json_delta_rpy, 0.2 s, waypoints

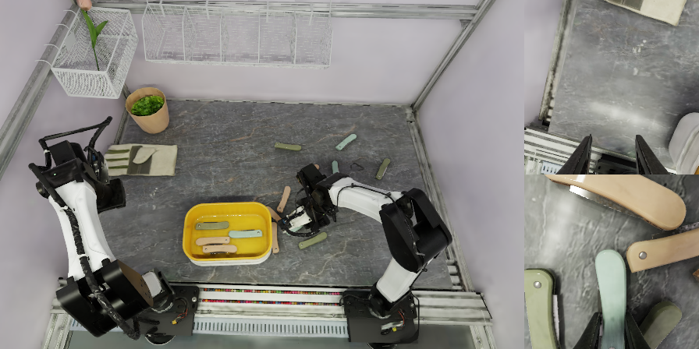R 234 -102 17, -8 21 -98, 90 45 2, 23. L 215 427 192, 23 8 -97, 31 -95 0, 40. Camera -96 43 936, 48 -1 -88, 2 -100 2

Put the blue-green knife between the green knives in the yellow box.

{"right": {"position": {"x": -3.8, "y": -7.7, "z": 14.5}, "rotation": {"roll": -1.5, "pitch": 1.0, "yaw": -0.5}, "grip": 0.05}, "left": {"position": {"x": -0.1, "y": -0.1, "z": 0.2}, "grip": 0.42}}
